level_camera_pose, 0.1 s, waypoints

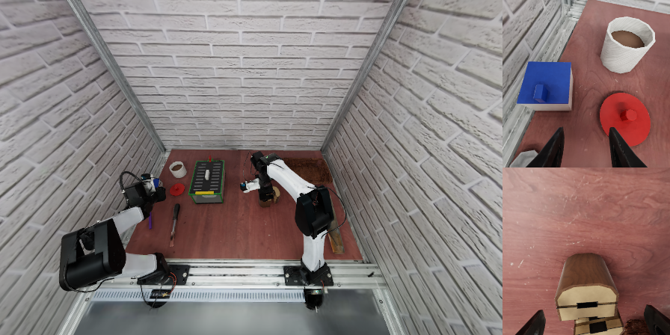R 70 701 401, -2 100 4, -15 -4 99, 94. L -486 729 421, -17 61 78, 97 -5 25, 46. Camera 810, 1 78 62, 100 -1 0
R517675350498600504485496599094 L379682355483561578597495525046

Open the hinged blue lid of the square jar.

R517675350498600504485496599095 L372673355478532592597499524046
